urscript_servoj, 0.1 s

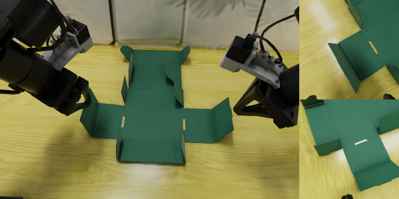R joints 17 53 40 -52 -28 -45, 173 -169 141, 20 56 -80, 93 -36 -2, 0. L joints -43 60 41 -41 -4 -10, 205 148 127, 43 -28 -86, -52 -85 1, 71. Camera -148 -21 514, 67 3 -75, 5 -100 0
servoj([0.2991, 0.9237, 0.6954, -0.9047, -0.4850, -0.7815]) # right
rq_move(255) # right
servoj([-0.7503, 1.0441, 0.7176, -0.7082, -0.0767, -0.1745]) # left
rq_move(58) # left

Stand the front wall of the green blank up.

servoj([-0.7506, 1.0566, 0.7329, -0.7099, -0.0980, -0.1923]) # left
rq_move(56) # left
